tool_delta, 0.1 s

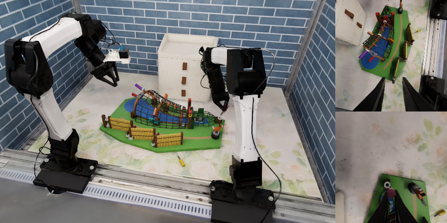R 240 596 793, 34 94 -8, -8 -5 -100, 12. L -201 455 773, 49 87 -3, -4 -1 -100, 36. Camera 704, 0 62 79, 100 0 0

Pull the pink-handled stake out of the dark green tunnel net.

R498497458499463517488 L500500500500500500501
